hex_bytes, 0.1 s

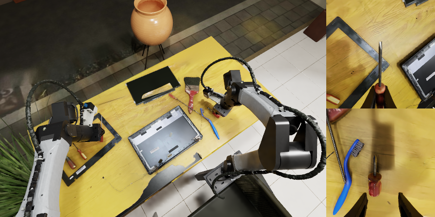R 273 733 327, -1 99 15, 64 -11 76, 47. L -258 668 192, 24 92 30, 97 -25 -2, 13. Camera 792, 0 91 41, 100 0 0

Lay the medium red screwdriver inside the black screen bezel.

8008008008008008007E08137738208AC7D26A0FFF
